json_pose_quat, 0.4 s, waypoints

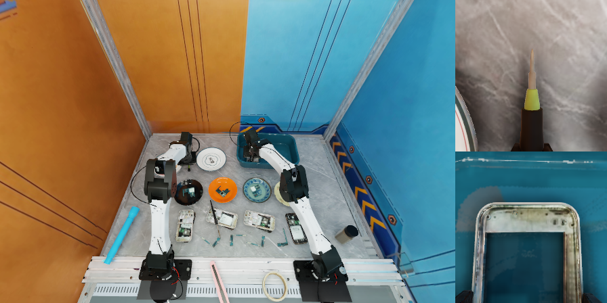R 594 -85 18, 55 -4 -84, -7 -100 0, 69. L 526 288 14, 36 7 -93, 18 -98 0, 13. Camera -125 64 874, 65 0 -76, 1 -100 0
{"right": {"position": [0.594, -0.085, 0.018], "rotation": [0.012, 0.958, -0.034, 0.286], "gripper": 0.069}, "left": {"position": [0.526, 0.288, 0.014], "rotation": [0.019, -0.979, -0.089, -0.184], "gripper": 0.013}}

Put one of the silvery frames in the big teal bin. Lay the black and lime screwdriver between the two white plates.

{"right": {"position": [0.593, -0.085, 0.016], "rotation": [0.012, 0.958, -0.034, 0.285], "gripper": 0.084}, "left": {"position": [0.524, 0.288, 0.012], "rotation": [0.018, -0.980, -0.086, -0.179], "gripper": 0.030}}
